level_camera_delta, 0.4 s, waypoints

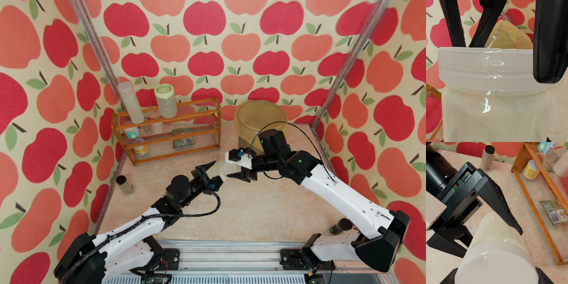R 65 577 377, -80 55 23, 7 -29 96, 62. L 17 628 395, 72 5 69, 49 67 -56, 63. Camera 883, 0 76 65, 100 0 0

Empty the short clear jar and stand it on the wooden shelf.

R504494497472531511485 L502494499502502498484
